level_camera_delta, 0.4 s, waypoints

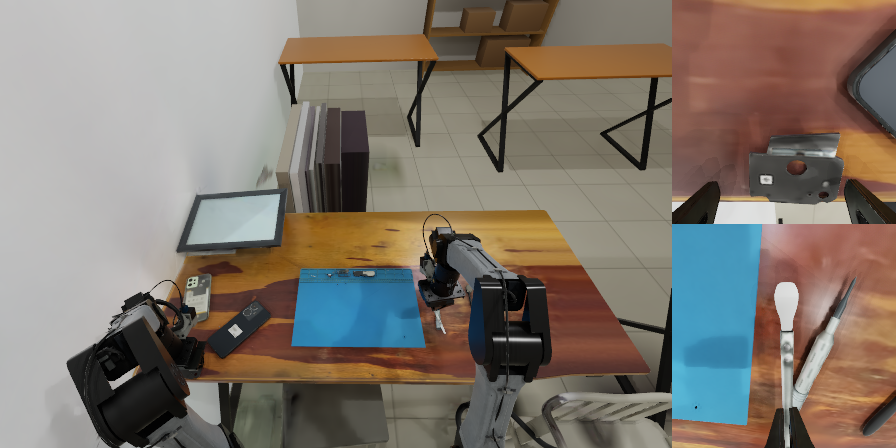R 247 772 423, -1 100 -5, 99 1 16, 5. L -410 803 292, -2 100 3, 100 2 -4, 86. Camera 823, -2 72 69, 100 3 0

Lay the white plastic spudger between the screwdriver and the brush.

R548484509506524499495 L509512491497500497501
